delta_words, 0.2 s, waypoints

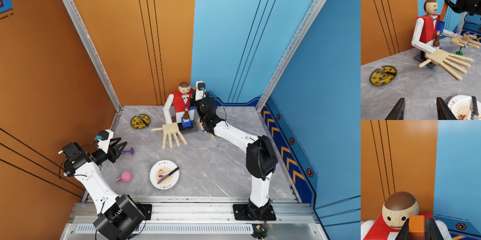R 75 523 658, -23 -12 97, 97 1 24, 22. L -280 598 371, 55 25 80, 82 1 -57, 41. Camera 885, -1 77 64, 100 1 0

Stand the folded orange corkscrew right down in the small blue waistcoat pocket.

R left 2 down 8 away 4 tipaway 0 close 22 L right 0 tipaway 0 open 1
